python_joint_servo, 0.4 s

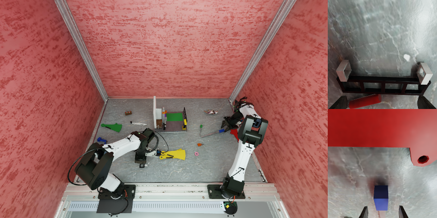R joints -20 135 112 -78 -15 52, 399 -404 34, -10 31 -95, -96 -29 0, 36. L joints -34 86 47 -51 -2 57, 191 182 37, 1 4 -100, -100 3 -1, 79. Camera -126 56 892, 64 -1 -77, 0 -100 1
right.servo_j([-0.347, 2.364, 1.953, -1.364, -0.262, 0.900])
right.gripper.move(0.036)
left.servo_j([-0.601, 1.505, 0.818, -0.893, -0.037, 0.999])
left.gripper.move(0.079)

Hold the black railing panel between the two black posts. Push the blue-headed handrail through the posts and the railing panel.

right.servo_j([-0.335, 2.355, 1.880, -1.287, -0.272, 0.912])
right.gripper.move(0.037)
left.servo_j([-0.599, 1.530, 0.789, -0.840, -0.042, 1.002])
left.gripper.move(0.080)
